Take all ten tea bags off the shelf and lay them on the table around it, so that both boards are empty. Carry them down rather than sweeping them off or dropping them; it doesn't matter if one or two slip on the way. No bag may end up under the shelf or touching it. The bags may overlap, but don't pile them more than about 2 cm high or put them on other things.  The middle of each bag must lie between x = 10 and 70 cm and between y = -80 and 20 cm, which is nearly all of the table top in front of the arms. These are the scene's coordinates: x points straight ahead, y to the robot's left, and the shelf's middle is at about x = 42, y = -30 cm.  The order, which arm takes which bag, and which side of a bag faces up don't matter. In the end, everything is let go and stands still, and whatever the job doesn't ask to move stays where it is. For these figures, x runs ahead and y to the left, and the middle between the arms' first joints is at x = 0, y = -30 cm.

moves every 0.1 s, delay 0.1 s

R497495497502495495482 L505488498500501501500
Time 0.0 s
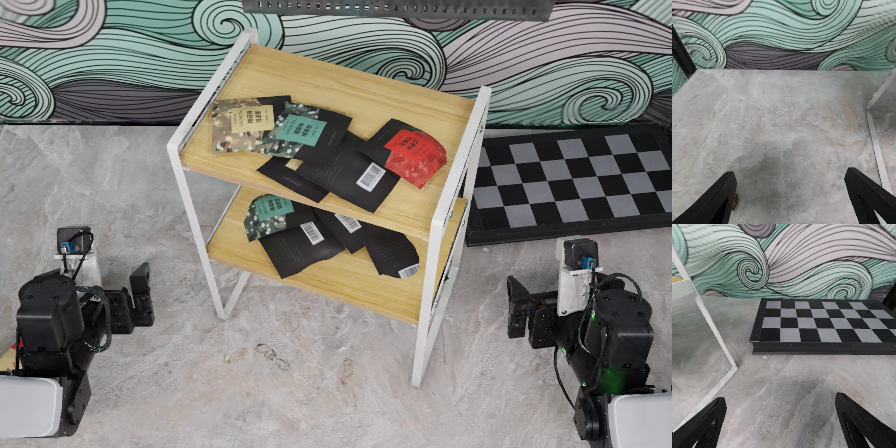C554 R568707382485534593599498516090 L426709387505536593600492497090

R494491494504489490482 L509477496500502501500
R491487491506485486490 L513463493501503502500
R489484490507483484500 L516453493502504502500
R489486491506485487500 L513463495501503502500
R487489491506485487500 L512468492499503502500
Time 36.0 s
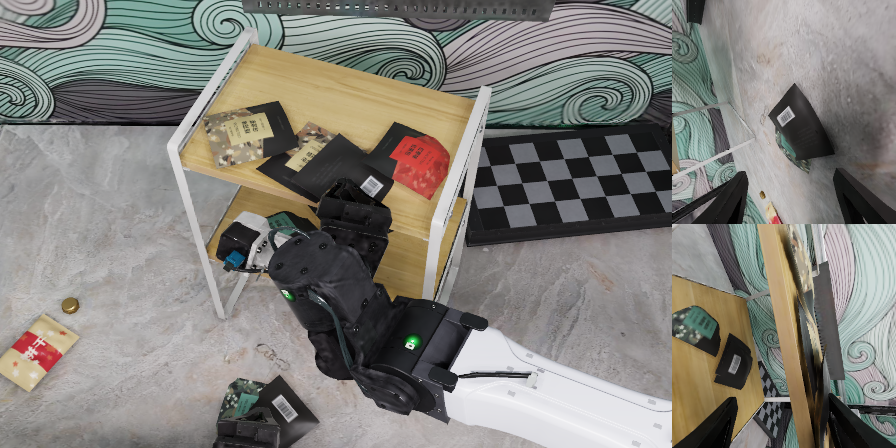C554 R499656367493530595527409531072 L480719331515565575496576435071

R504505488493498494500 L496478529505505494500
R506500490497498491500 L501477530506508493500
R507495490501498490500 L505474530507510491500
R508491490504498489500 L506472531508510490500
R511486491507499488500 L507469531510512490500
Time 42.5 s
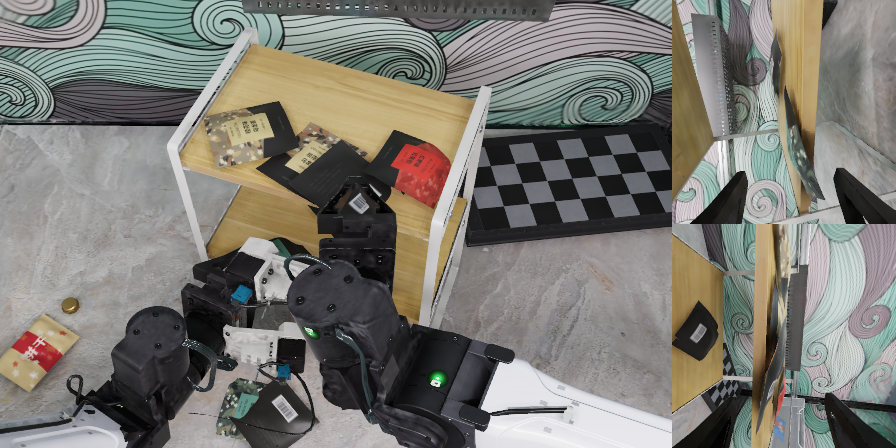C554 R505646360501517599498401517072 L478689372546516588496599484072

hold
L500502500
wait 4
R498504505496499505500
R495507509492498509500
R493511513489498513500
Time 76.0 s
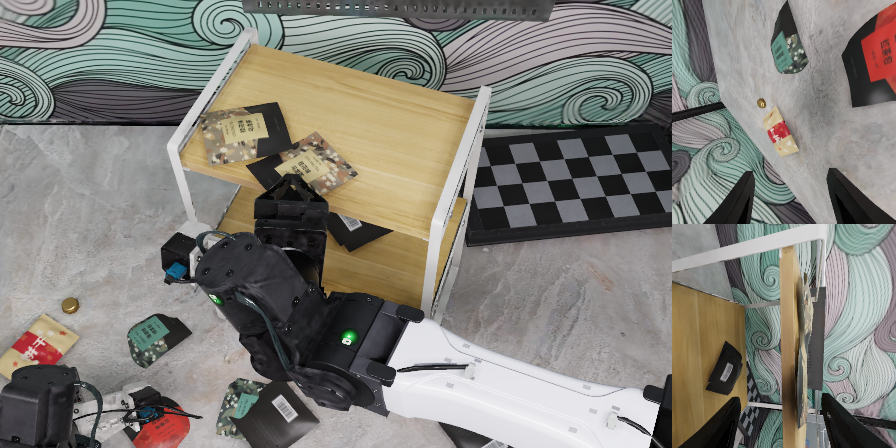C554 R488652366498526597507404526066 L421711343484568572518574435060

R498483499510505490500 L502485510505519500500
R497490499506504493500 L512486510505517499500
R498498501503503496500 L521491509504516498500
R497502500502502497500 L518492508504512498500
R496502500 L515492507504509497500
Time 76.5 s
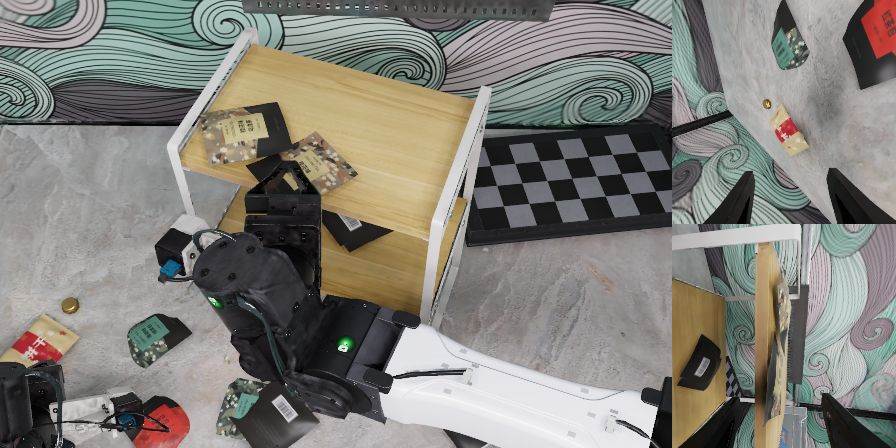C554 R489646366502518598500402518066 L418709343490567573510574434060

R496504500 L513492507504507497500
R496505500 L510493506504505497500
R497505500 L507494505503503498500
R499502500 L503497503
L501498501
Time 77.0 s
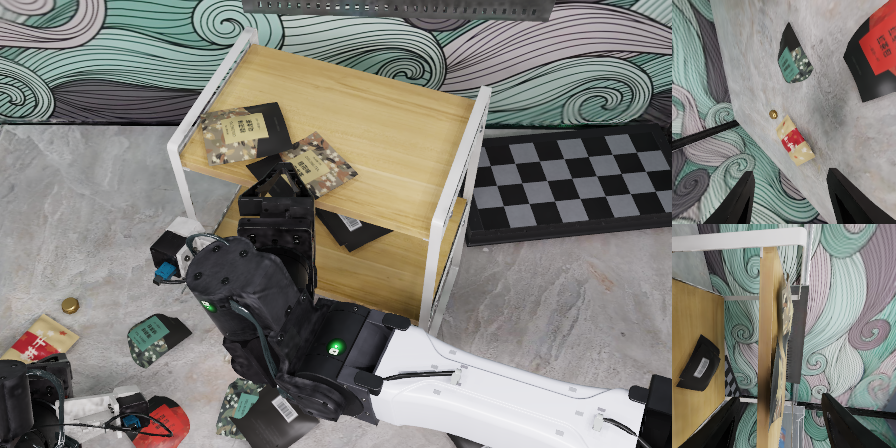C554 R488647366504516599498401516066 L421707345497565576507576435060

hold
hold
hold
L499502499
L499502499
L499502499
hold
L499502499
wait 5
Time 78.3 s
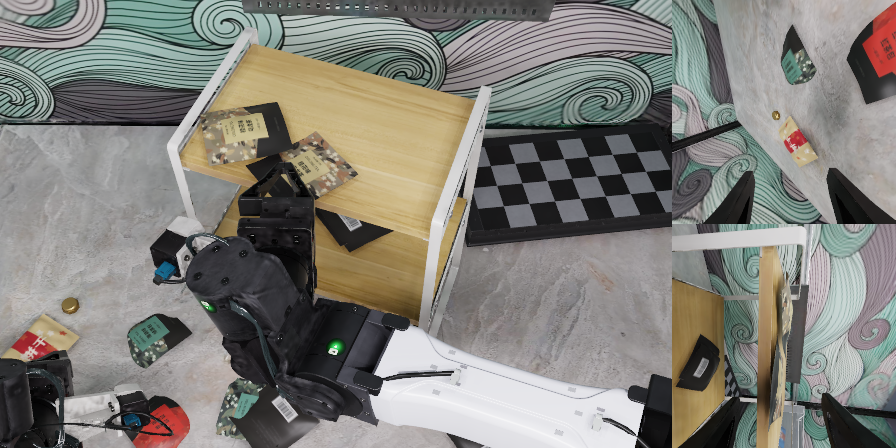C554 R488647366504516599498401516066 L422706345497564577507577436060

R502500499500500500460 L500501500499500500530
R503500498500500500460 L500502500499500500531
R504500498500500500460 L500501500500500500516
R505497498500500501472
R505494498500500502482
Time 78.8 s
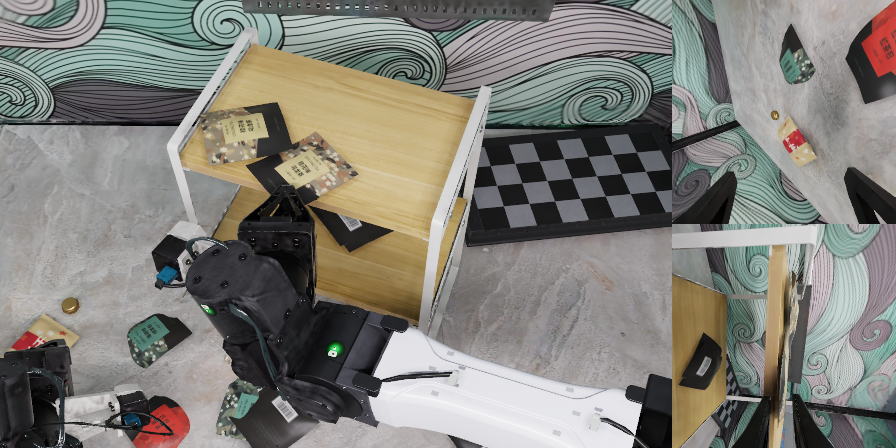C554 R488649366504517599497401517011 L421707345497565576507576436090

R505494498
R508490495
R512481492
R523478483 L501499500
R532477476 L502499500500501500500
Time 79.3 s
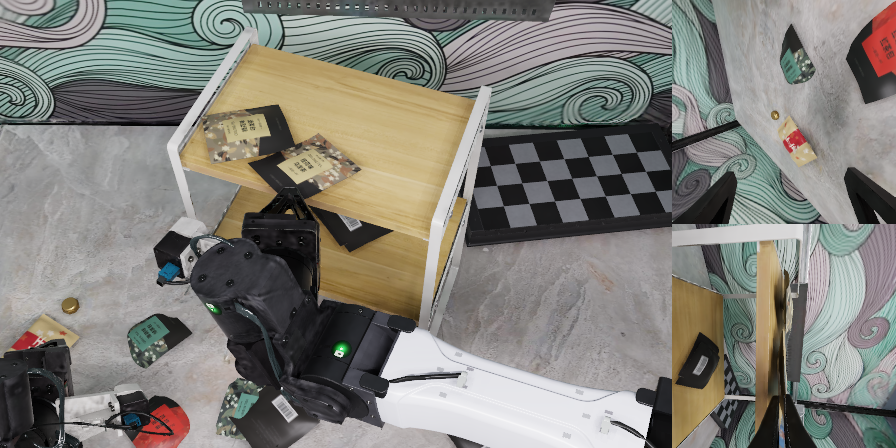C554 R489646365504516599498401517003 L421707345497565576507576436090

R530475465501499501498 L505498501500502499500
R525478459 L507496501
R515487470501500500498 L507496501500502499500
R513494471501499498498 L508494502500502499500
R515496468501498497498 L507492503500502499500
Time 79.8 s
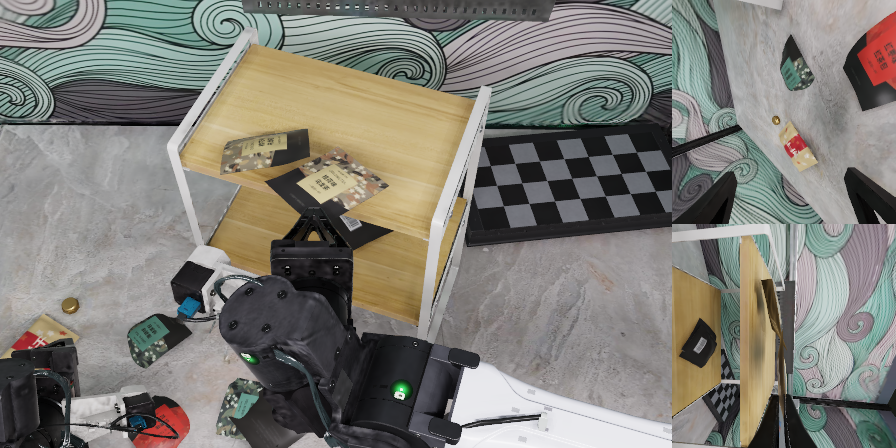C554 R495638353499515599499401515003 L424706345499564577506576436090

R517492460501497497498 L509491503500503499500
R515488468 L506494502
R522494472500498500498 L509495503498503499500
R527503472500498499498 L513494504498504498500
R530509466499496498498 L518492505499505498500
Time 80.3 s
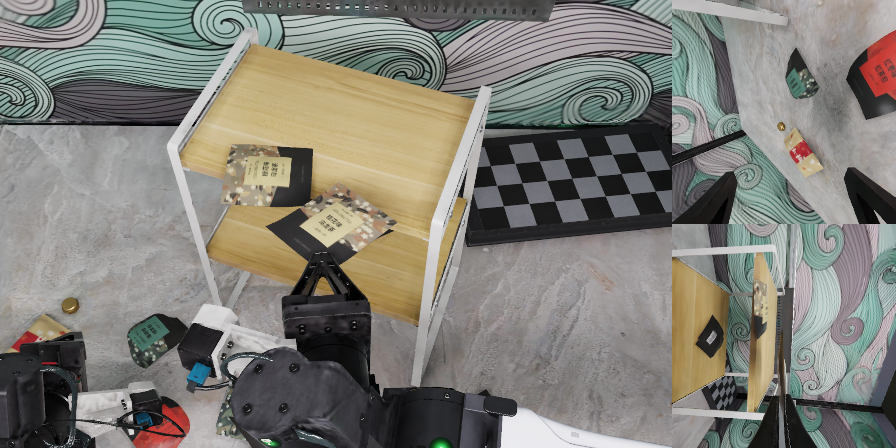C554 R497637339492515599496401514003 L427704346503563577504577437090

R523504474500497499498 L513493504499503498500
R526510481499498499498 L516492505500503498500
R529521485498499498498 L519491508500504497500
R532529481497498497498 L526489510500506497500
R525520485 L519490510501504497500
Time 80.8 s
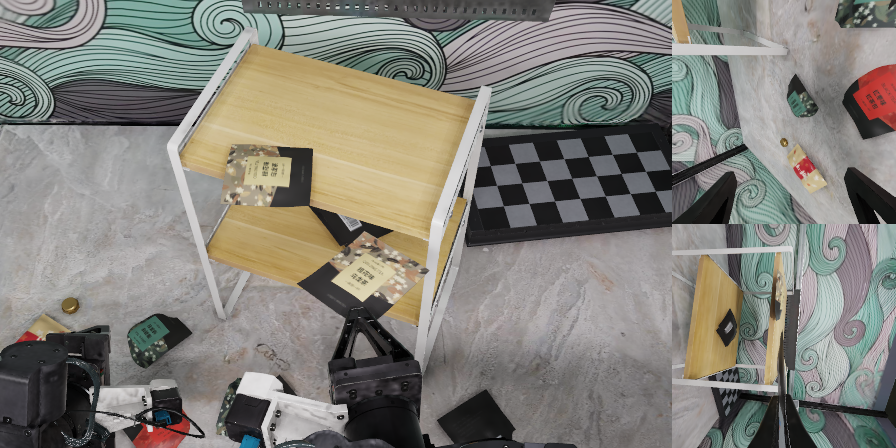C554 R505643328485517597493402517003 L436702347511565575500575434090

R526522490498501500498 L522488511502504497500
R528528494498502500498 L527487513503505496500
R531535493498501499498 L535486515503507496500
R526525494 L526487514503505496500
R524524497498502500498 L527486513503504496500
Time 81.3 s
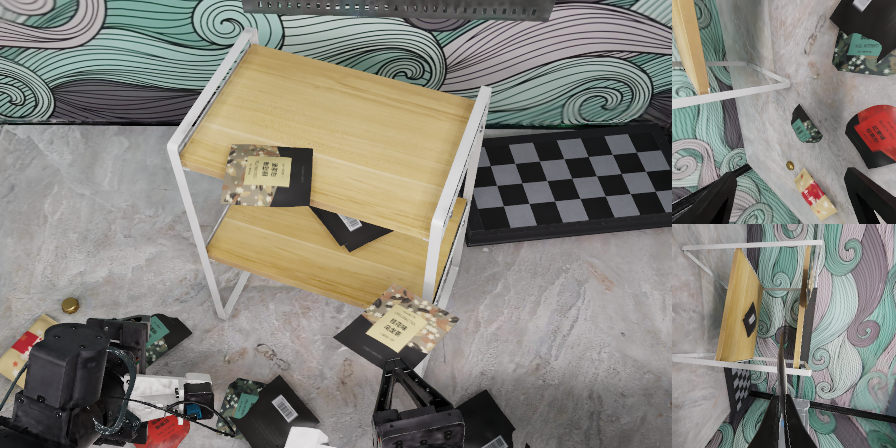C554 R514655322482522596490403520003 L447701350521566572496574433090

R524527499497503501498 L531485513503505495500
R527536500497504499498 L540483513503507494500
R523528499497503499498 L531485512503505495500
R522528501496503500498 L530486511503504495500
R522531502496503501498 L533485510503505495500
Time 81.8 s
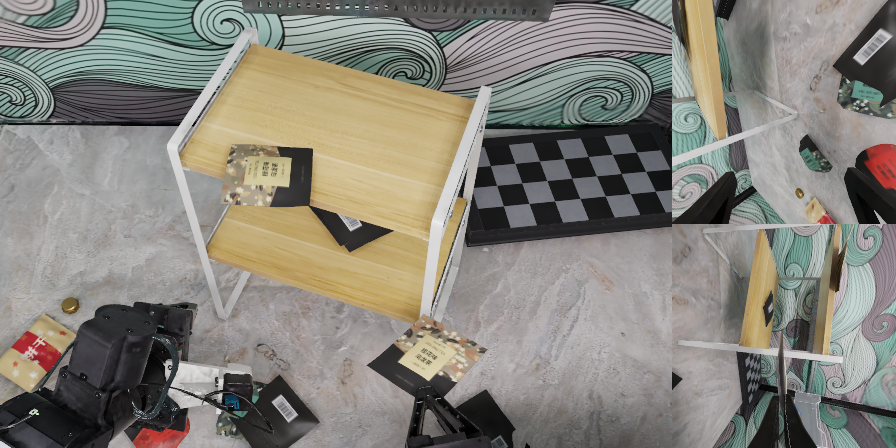C554 R521666321485525596490403523003 L459699352530566569492574433090

R526538504495504500498 L541484511503507494500
R520529503495504500498 L532486510503505495500
R518528505495505502498 L531486510503504495500
R519531507495506502498 L534486510503505495500
R524539509494507501498 L542485511503507494500
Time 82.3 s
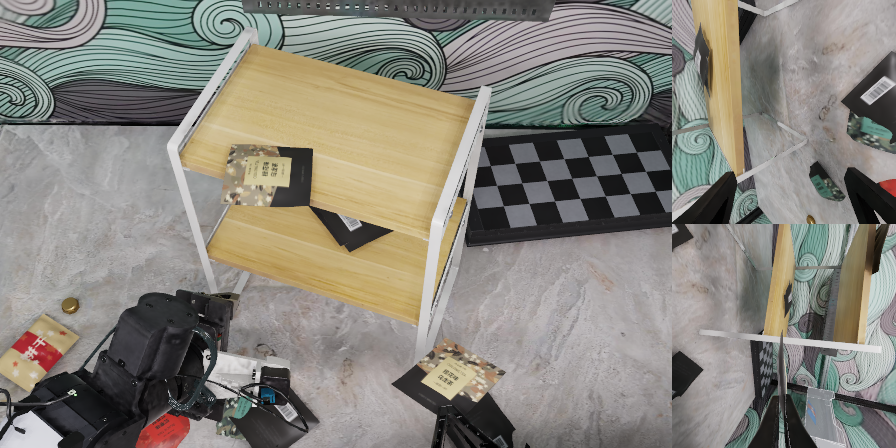C554 R528679322488529595491404528003 L473696354539564567490575435090

R518529507495505501498 L532487510503505495500
R516527508495506503498 L530489514503505495500
R516530509494507504498 L530490517502506495500
R519537511493509502498 L536491520502508494500
R514528508494507502498 L530492515502507494500
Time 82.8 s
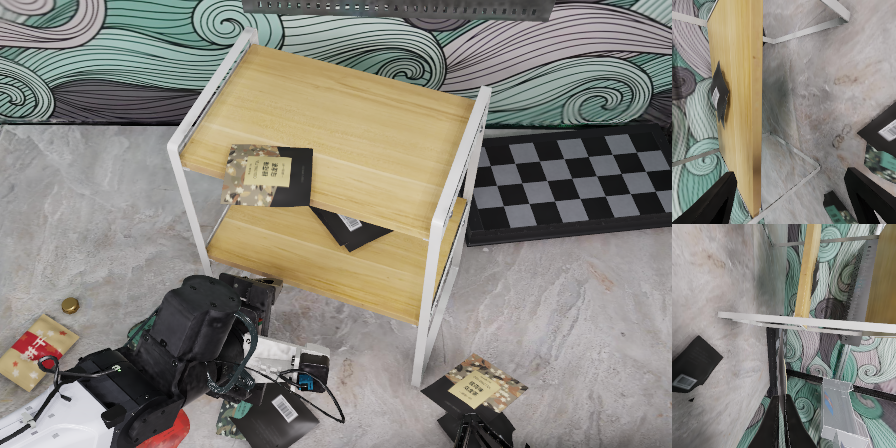C554 R536693325497535594494406534003 L485695358545562564488576436090

R512528509494507503498 L528493520502505495500
R512532510494508503498 L529494526502504497500
R516539512493510502498 L531496532502503498500
R511531509494507501498 L524497526502502498500
R505526506495506503498 L520497522502502498500
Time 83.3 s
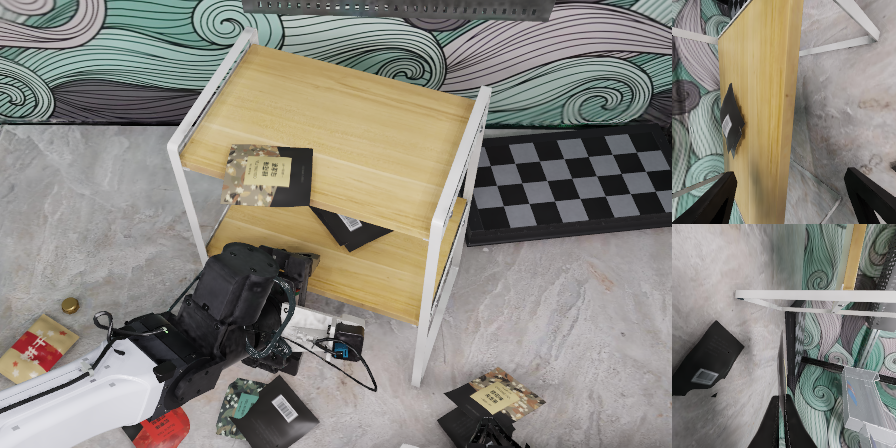C554 R543704329507540591499409540003 L494694366549560563488576436090

R501523504495504503498 L517497520502502499500
R502523504495505502498 L518497520502502499500
R503521503496505502498 L515499518
R502517502497504503498 L512500515
R503514502497503502498 L510500512
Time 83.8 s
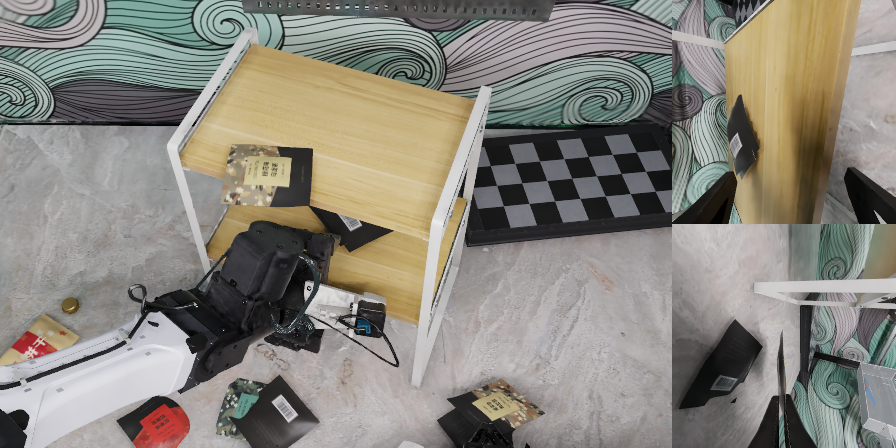C554 R544713331513545588503411545003 L501694373550559563489577437090

R504512502497503502498 L510499511
R504512502497504501498 L509500511
R504512501497503500498 L509500511
R504512501497503500498 L509501511
R504509500497503501498 L507500509
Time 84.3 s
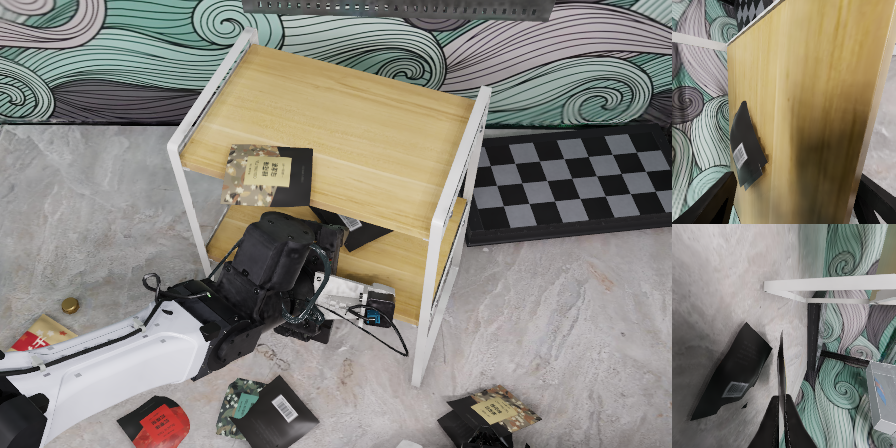C554 R545718332515547587506412547003 L503695376550559563489577437090

R504506500498502500498 L506500507
R504505500 L504500505
R504504500 L504500504
R505504499 L504500505
R505503499 L504501504
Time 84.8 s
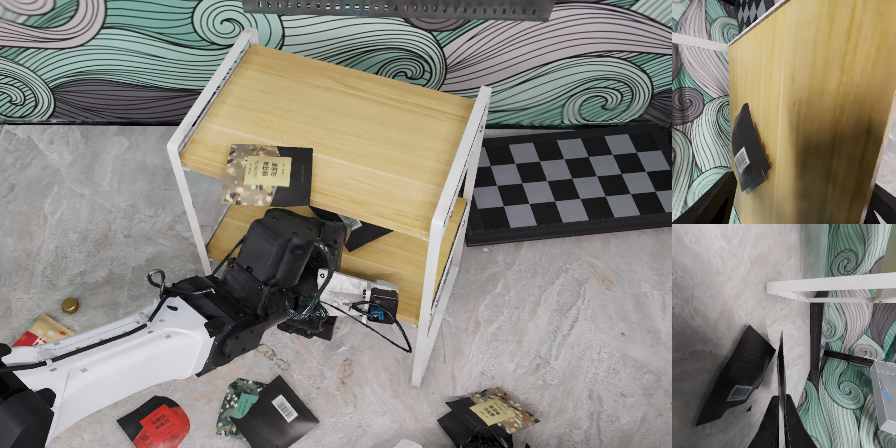C554 R544719332515548587509412547003 L504695377550559563489577437090

R505503499 L503501504
R505502499 L502501502
R504502499
R502501499 L500498501
hold
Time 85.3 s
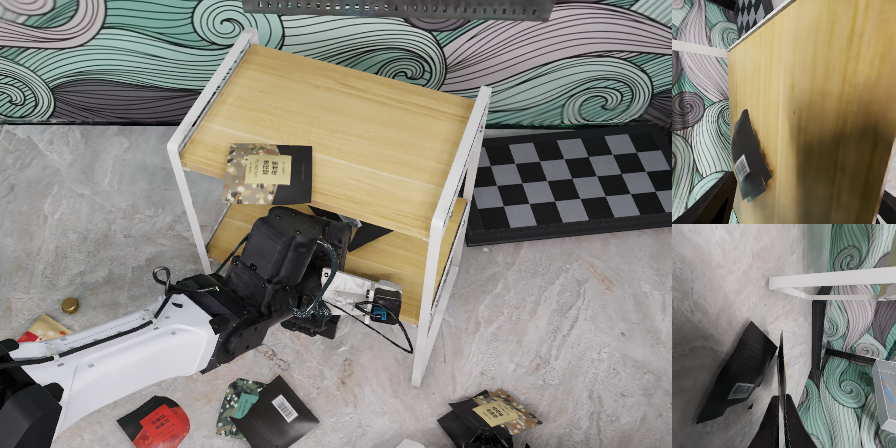C554 R545720332516549586508413548003 L506695378552559562487577438090

hold
hold
hold
hold
R499506501495500502540 L499515501
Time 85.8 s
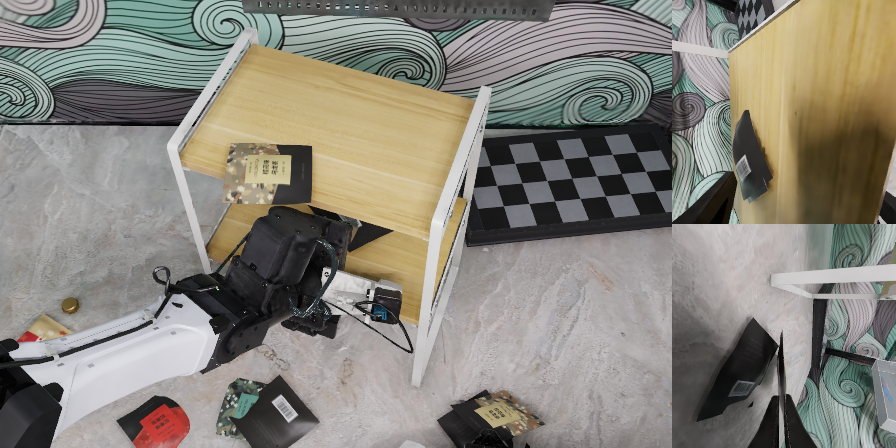C554 R546720332517549585507413549003 L506695378552559562487577438090

R499512501489500503540 L499530501
R499511501489499502540 L499531500
R495506496486498504519 L497533497
R491501491483497505512 L498524498
R489498481485497505500 L495525488497500502500
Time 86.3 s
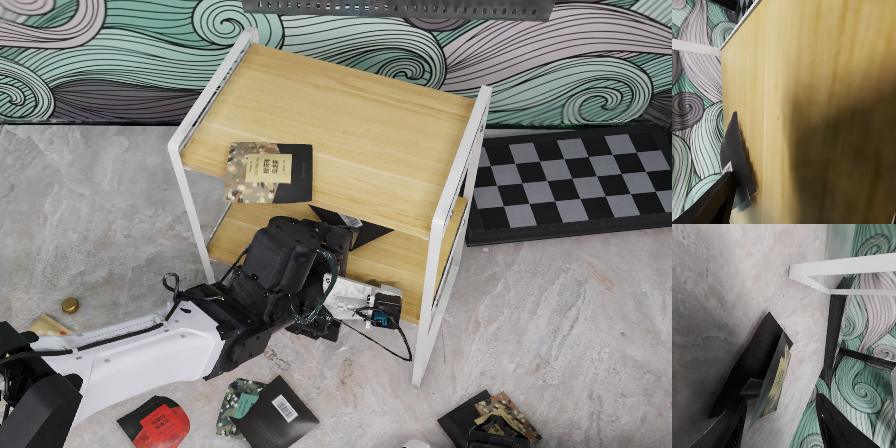C554 R547724331517560578510420559058 L507699379553556564489579440090

R489498472489498503500 L492526479496500503500
R499497479492499501500 L489526471495500503500
R510493493494501500500 L486524467494499504500
R521488508496503500500 L485524462493499505500
R522485514498502501500 L486524460492499506500
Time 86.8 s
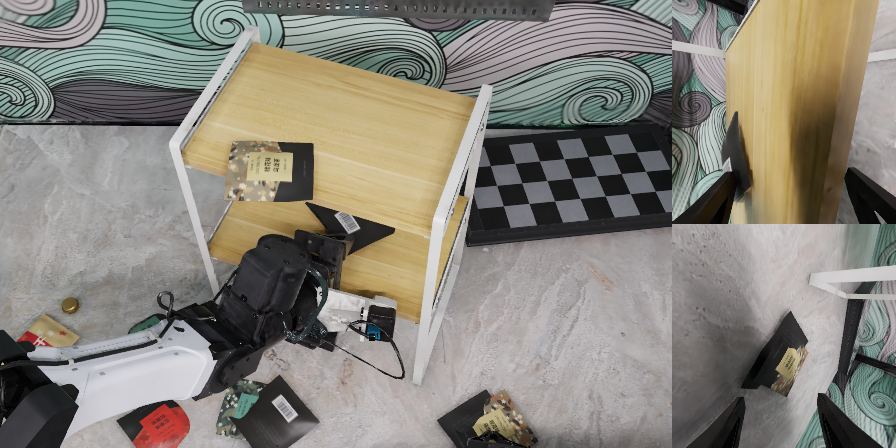C554 R546722326514569571513428568059 L505699376554551566492582443090

R525487518499501499500 L486524460492499506500
R529490520499500497500 L485524461492499506500
R530489521500498496500 L484522463492499505500
R526486522502496497500 L483521464492498505500
R512489516502493498500 L485521472493498505500
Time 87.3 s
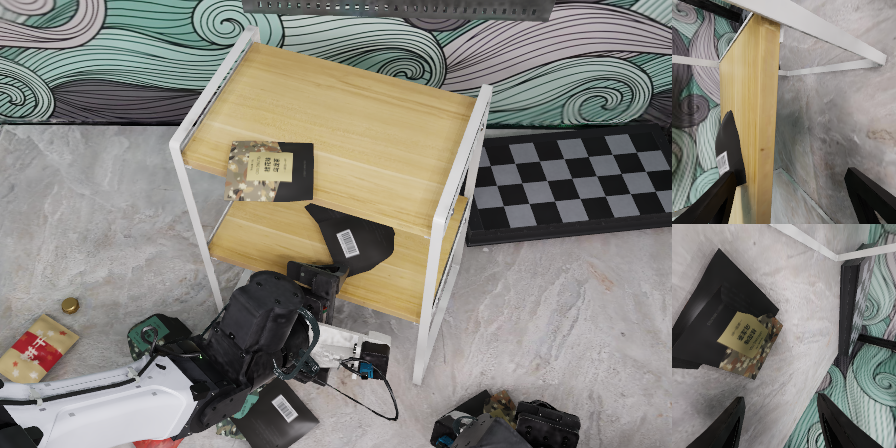C554 R559717332521570569521428567059 L503700366555552565491582443090

R508486515502492498500 L487512479493498505500
R508483516503492498500 L488503486494498505500
R510476517504493499500 L489489488494498505500
R508470517505492499500 L491476490495498504500
R498475514505491500500 L494477493496498503500
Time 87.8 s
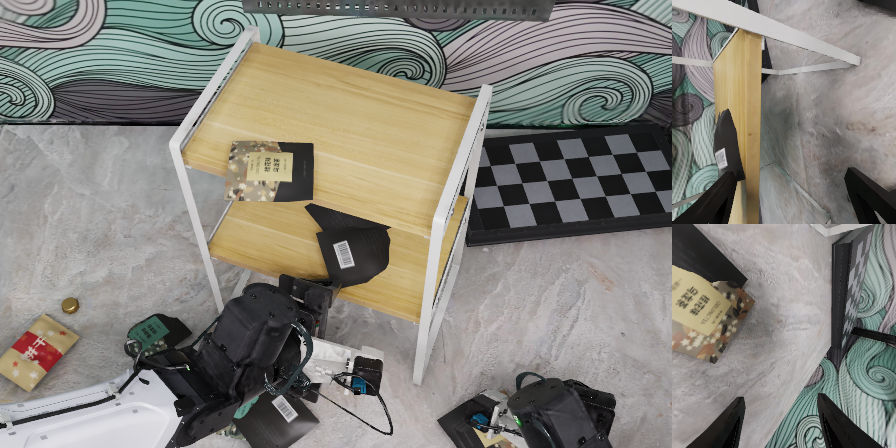C554 R570713337524569569519427566059 L501698361553556563489579440090

R492480512504492500500 L495487493497498502500
R490486509504493501500 L494501492497499503500
R491488508504495502500 L493508492496499503500
R492487508504496502500 L495505493497499502500
R493487508505497502500 L495503494
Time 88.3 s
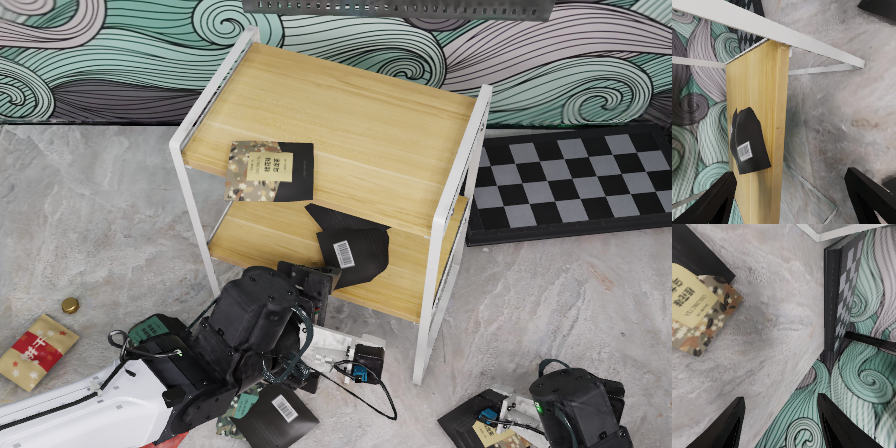C554 R570710339521568570515427566059 L500693360553557563488578439090

R494488508505497502500 L496501495
R496491506504498502500 L498500496
R497495503 L498501498
R498497501 L499502499
L499503499
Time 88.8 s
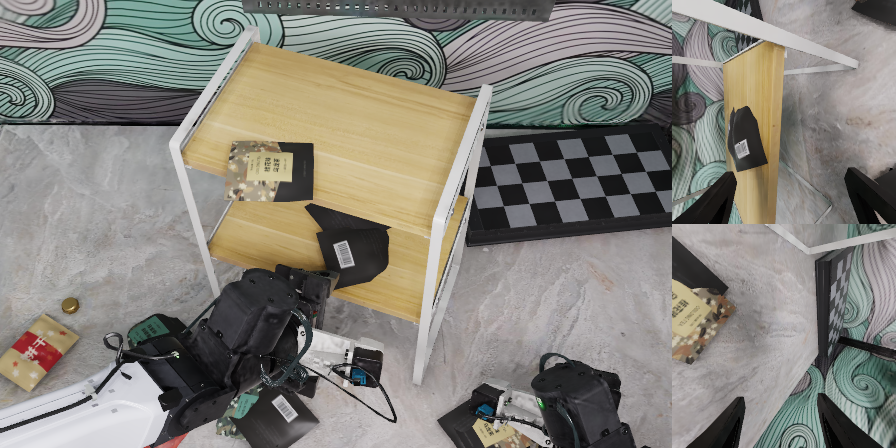C554 R568707341518566573514425565059 L500693359552558562488577438090

L499503499
L499502499
hold
hold
hold
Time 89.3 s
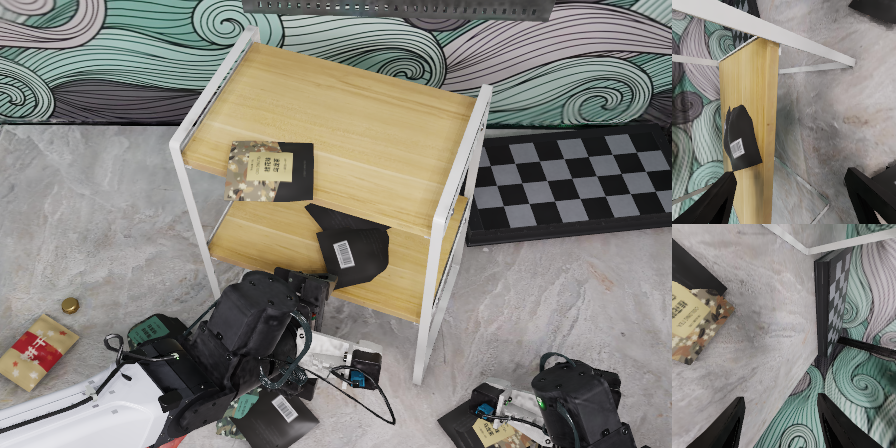C554 R568707341518566573514425565059 L499694359552559562488577437090

L506500512505500497486
L511500523509500494486
L516501533512500491492
L519503539514500491500
L519500541515500489500
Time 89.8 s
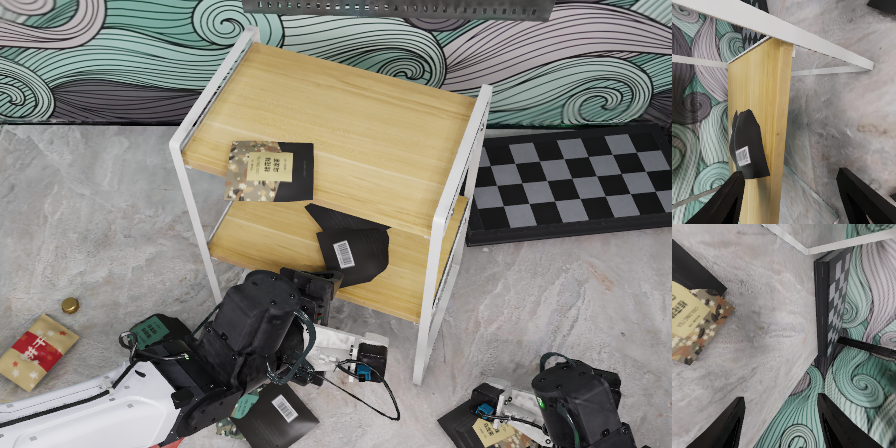C554 R568707341518566573514425564059 L502694362554554565491580441077

L521494541517501488500
L516505530514502490500
L511518519511502493500
L507516510507502495500
L503520505503502498500
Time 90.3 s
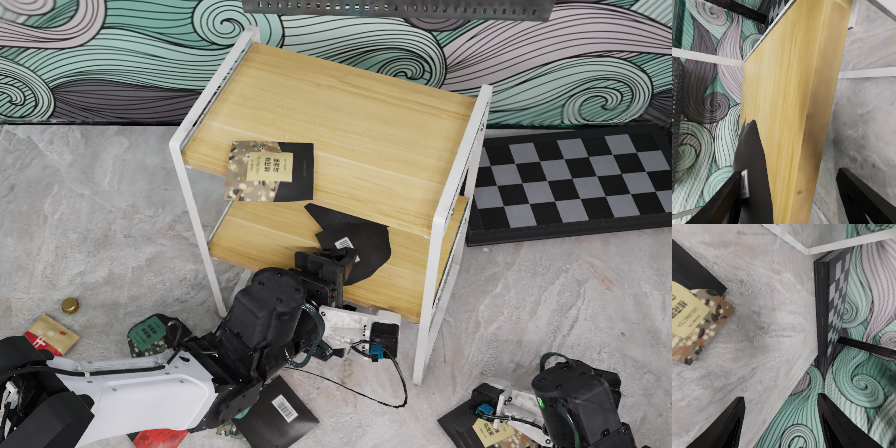C554 R568707341518566573514425564059 L508698374558536573502589454076

L501525502
L497525494499502503500
L493525485498502504500
L490525478496502505500
L487525474495501506500
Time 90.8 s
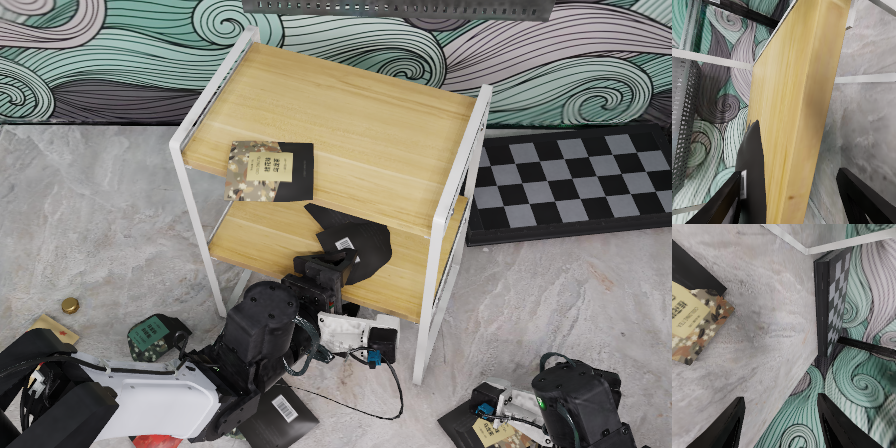C554 R568707341518566573514425564059 L508698375560529574507591459076

L488525472494500506500
L488524472494500506500
L491515481494500506500
L493505489494500506500
L494498495500501507500
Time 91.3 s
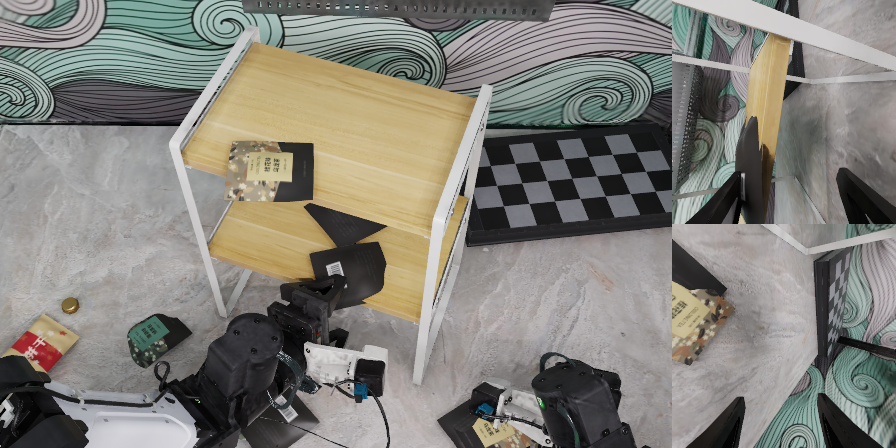C554 R568707341518566573514425564059 L504699365561530574505591459076

L495491497508503506500
L496484499515504506500
L495480499519504506500
L496472501523504505500
L496465503525503504500
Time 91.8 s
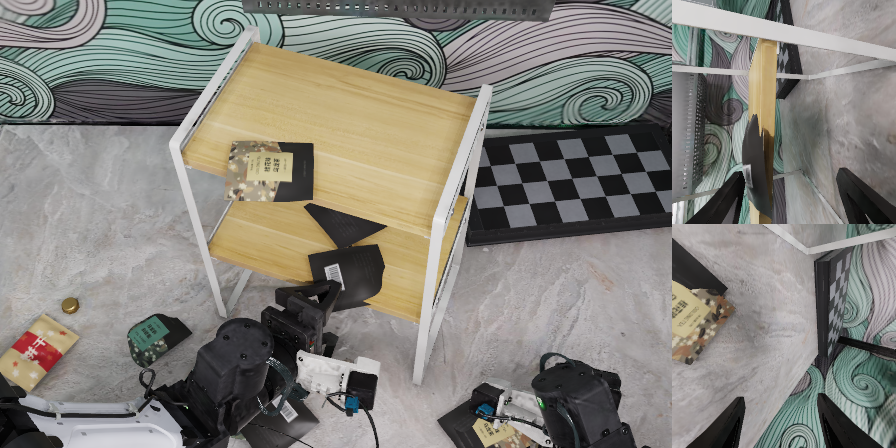C554 R568707341518566573514425565059 L502698363561530574497593464076

L498470503520502502500
L499478503514501501500
L500485503508501500500
L499490503506500500500
L499492503504500500500
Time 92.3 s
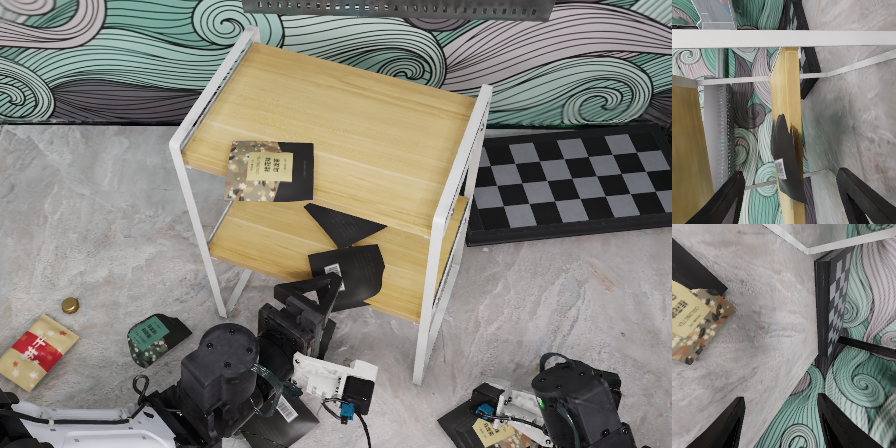C554 R568707341518566573514425565059 L502691363563519576492598482076

L499492503504500499500
L499494503
L499495502
L500498501
hold
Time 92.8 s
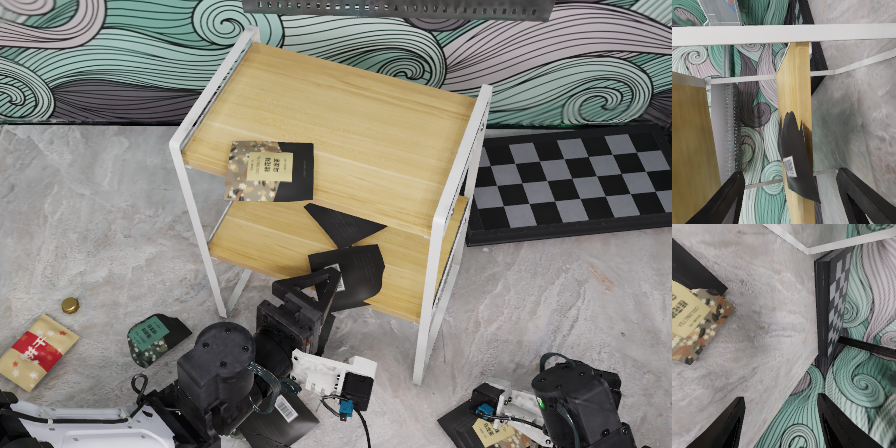C554 R568707341518566573514425565059 L502689364563515577493599486076

hold
L501502500
L500502500
L500502500
L500502500
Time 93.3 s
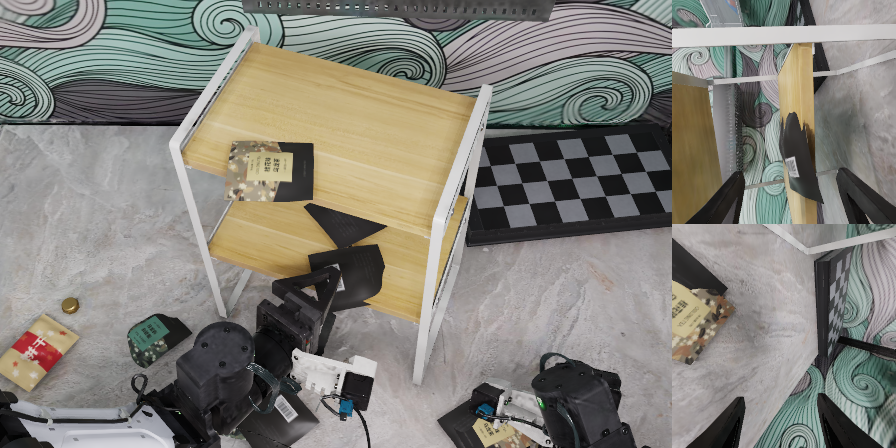C554 R568707341518566573514425565059 L502688363563515576494599486076

L500502500
L500502500
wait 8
R500500500500500500495 L500501500499500501460
R500500500500500500495 L500501500499500501460
L500500500499500501460
L501498500500500500463
R499499500 L501496500500500500474
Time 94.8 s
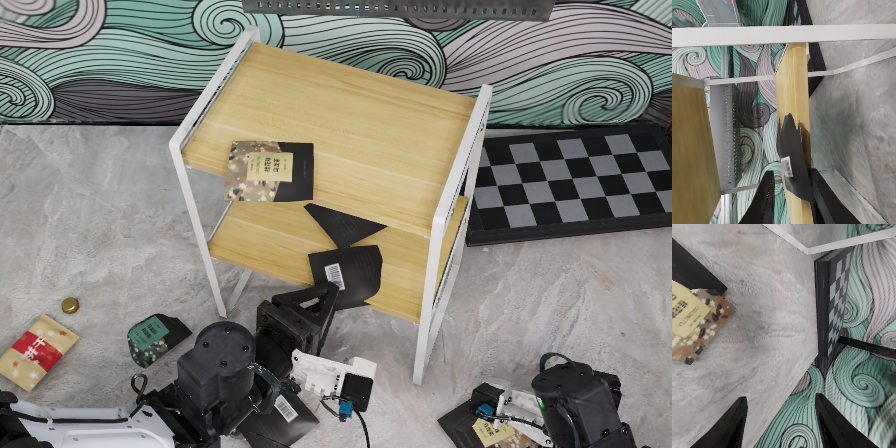C554 R568707341518566573514425565055 L502689363563516576492599485016

R499498500 L501495500
R496495500
R494492500501499500500
R490489500502498500500 L497496492
R489487499503497499500 L493492483499502501498
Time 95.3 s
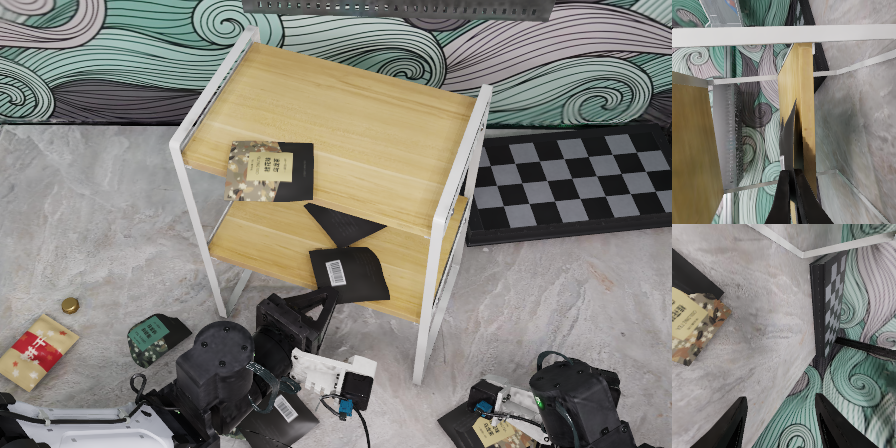C554 R567705341517565574514424563055 L502688363563515576493599486003

R485485498503497499500 L485488474499504501498
R483482498503497498500 L481487466499505501498
R486485498502498499500 L484491469499505501498
R485485498502498498500 L483497468498505503498
R482485497503498497500 L479504467496505504498
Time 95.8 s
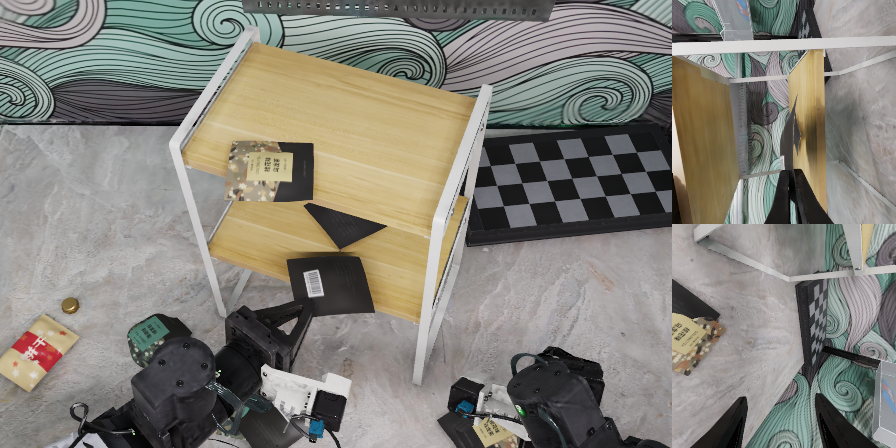C554 R560698341512561578510421560055 L495680354565513575494599487003

R479483496504497497500 L477507467496505505498
R475480497505497498500 L477512472495504506498
R473478497506497498500 L477521479493503507498
R472478497506497498500 L478529484491502509498
R471478498507498498500 L476537492489501511498
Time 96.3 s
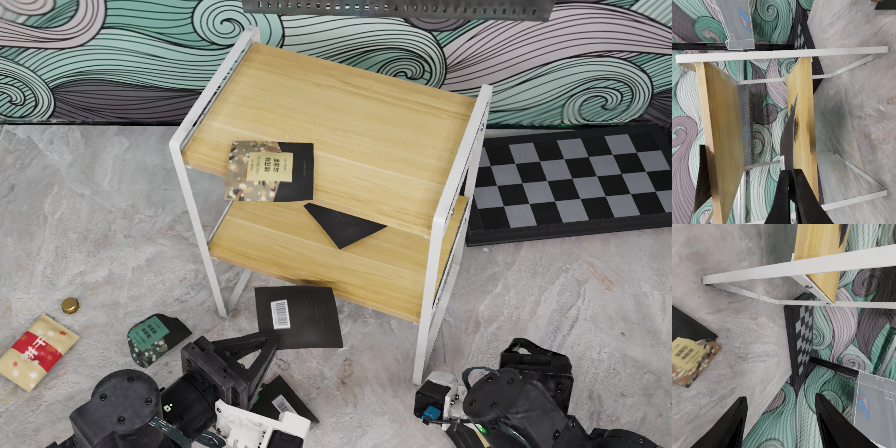C554 R550690340506557582504418557055 L486678344568515572492599486003

R471478498507498498500 L475540498488500511498
R468477499508498498500 L474544501488499512498
R480483499507499499500 L483535498491501509498
R479482500507499499500 L485532500491501508498
R476481501508498499500 L483531505492500508498
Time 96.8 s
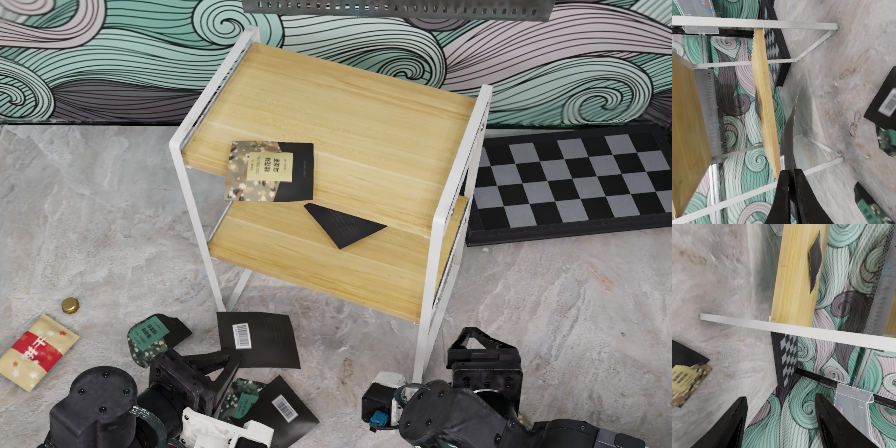C554 R535682339501550586498414550055 L474691344562534571482594471003

R465476502509497499500 L477534510491499509498
R474482502507498500500 L484528505493500507498
R473480504508498500500 L485530504492501508498
R471478504508497500500 L484530505491501508498
R462474505510496500500 L478532510490500509498
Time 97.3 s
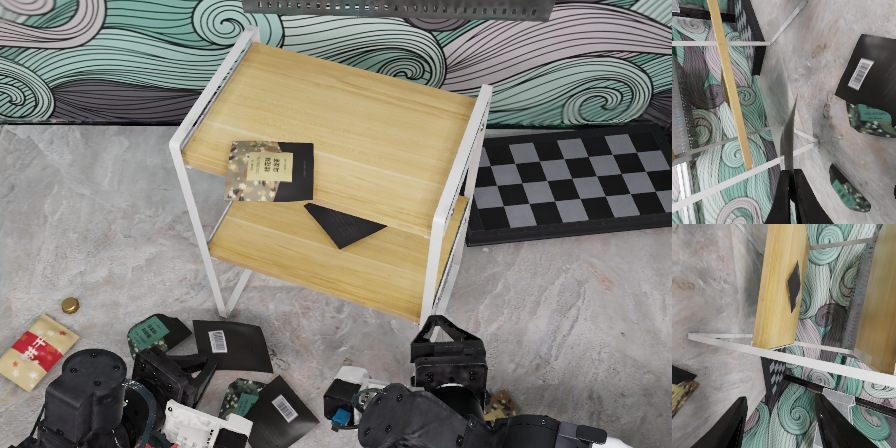C554 R524675340498544590496410544055 L466700348555546570476589460003

R471480504508497500500 L484524507492501507498
R471479505508497500500 L490521505493502506498
R469477506508497500500 L492518506494502506498
R462472507509496500500 L490521510493500507498
R470479505507497500500 L492515508495500506498
